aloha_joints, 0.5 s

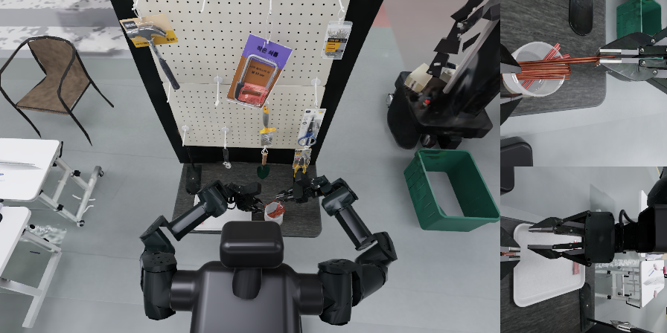R joints -29 -43 40 -87 -23 11 66, 468 -123 224, 1 86 -52, 100 -1 0, 3. L joints -36 25 -55 -93 5 37 -55, 443 -32 166, 0 -67 -74, -100 2 -1, 24. Camera -160 -28 1394, 56 3 -83, 3 -100 -2
[-0.626, 0.442, -0.968, -1.625, 0.093, 0.652, -0.954, 0.22, -0.513, -0.751, 0.704, -1.518, -0.408, 0.199, 1.159, 0.03]

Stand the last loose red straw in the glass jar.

[-0.570, 0.308, -1.010, -1.496, 0.067, 0.576, -0.861, 0.23, -0.537, -0.794, 0.703, -1.477, -0.380, 0.182, 1.211, 0.00]
